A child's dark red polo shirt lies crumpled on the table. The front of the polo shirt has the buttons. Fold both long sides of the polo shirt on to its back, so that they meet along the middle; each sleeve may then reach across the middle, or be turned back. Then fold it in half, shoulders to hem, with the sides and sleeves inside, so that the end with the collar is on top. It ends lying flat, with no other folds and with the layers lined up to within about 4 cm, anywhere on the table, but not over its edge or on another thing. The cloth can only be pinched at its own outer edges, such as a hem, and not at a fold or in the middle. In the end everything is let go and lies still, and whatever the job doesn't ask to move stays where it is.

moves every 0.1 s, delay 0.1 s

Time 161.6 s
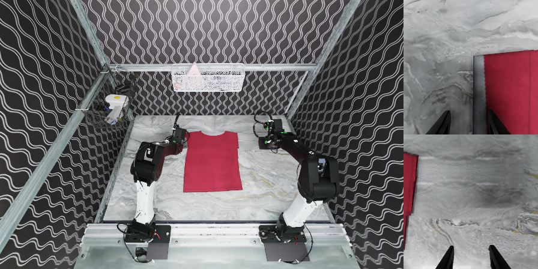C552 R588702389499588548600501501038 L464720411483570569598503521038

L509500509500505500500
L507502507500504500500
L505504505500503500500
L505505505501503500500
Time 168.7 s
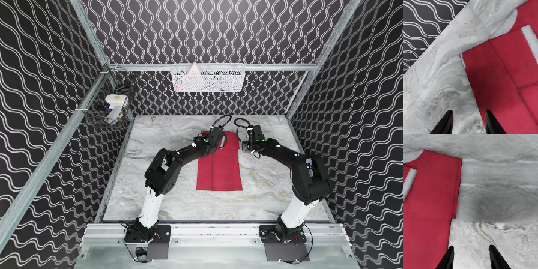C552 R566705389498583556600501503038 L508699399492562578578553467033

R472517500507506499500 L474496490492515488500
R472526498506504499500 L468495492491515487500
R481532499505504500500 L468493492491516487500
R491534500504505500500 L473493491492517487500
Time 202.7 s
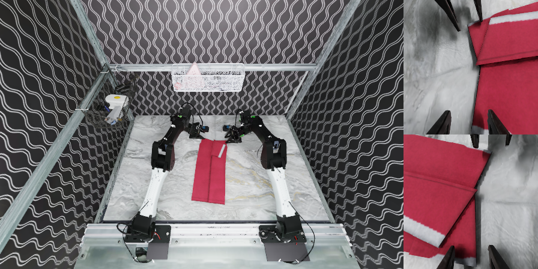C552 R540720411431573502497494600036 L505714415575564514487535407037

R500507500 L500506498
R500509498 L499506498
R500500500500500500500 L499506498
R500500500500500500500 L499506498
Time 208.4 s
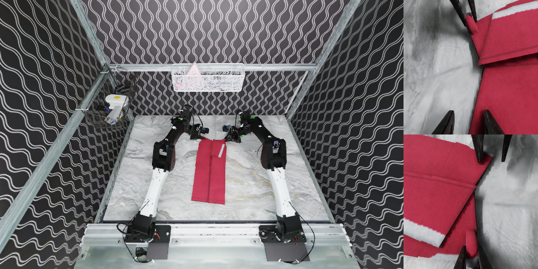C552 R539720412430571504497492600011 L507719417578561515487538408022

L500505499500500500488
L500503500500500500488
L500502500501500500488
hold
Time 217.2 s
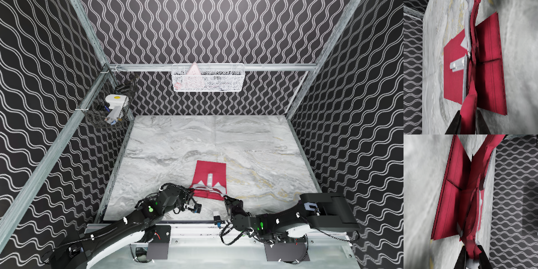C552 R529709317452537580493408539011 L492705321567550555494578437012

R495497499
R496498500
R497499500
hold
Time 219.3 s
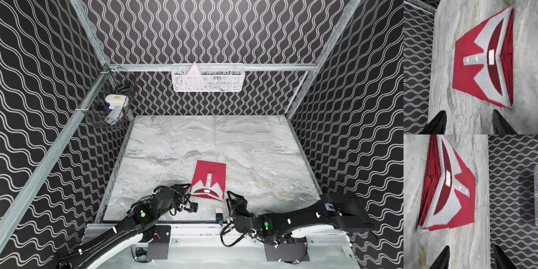C552 R533702317458536583502409541047 L486700322563546563503579439047

R551481520493524494500 L454476520490476504500
R554483523492524492500 L455478520488477505500
R556485523491524490500 L459480516487480504500
R554485520490522490500 L462481515486482504500
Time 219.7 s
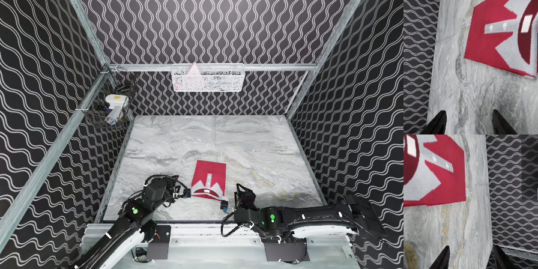C552 R544693323477542588512412545047 L473691330543552574518575437047

R551484518489521491500 L463479515487482503500
R537492510491514493500 L476486507490489502500
R524499502494507494500 L487493500494496502500
R514506496495502495500 L495499494496500502500
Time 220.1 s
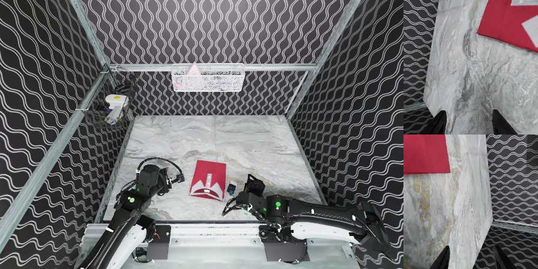C552 R556687330498549587518414549047 L463685336528560575529569434047

R509505496497500497500 L497499495497501502500
R506502497 L497496497
R505501498 L498495498
R504502498 L498495499
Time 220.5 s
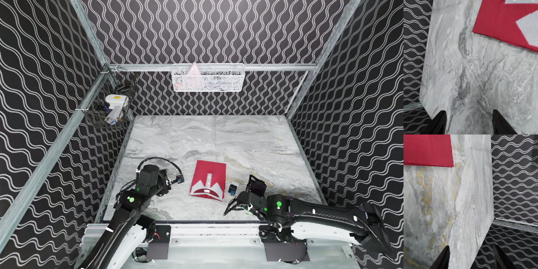C552 R557688329499551586516415551047 L462686334528562573528567432047

R503501499 L498497500
R502501500
hold
hold
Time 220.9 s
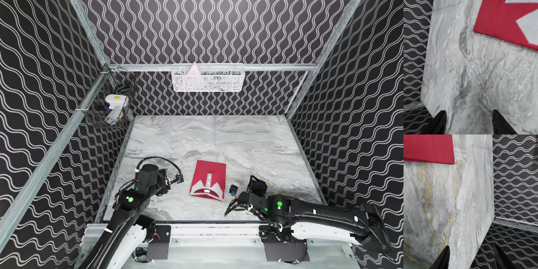C552 R558688329500552585515416551047 L462685334528563573527567431047

hold
hold
hold
hold
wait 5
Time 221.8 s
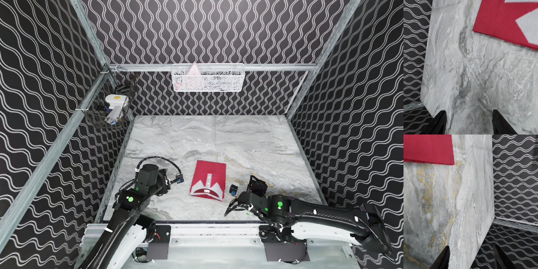C552 R558688329500552585516416551047 L462685334528563573527567431047

hold
hold
hold
hold
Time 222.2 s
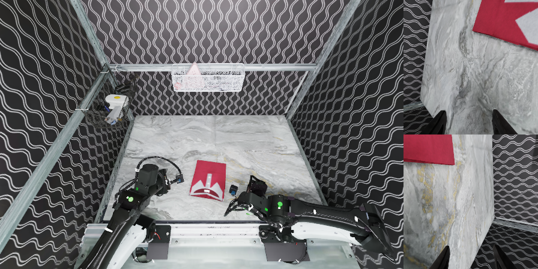C552 R558688329500552586515416551047 L462685334528563573527567431047

done
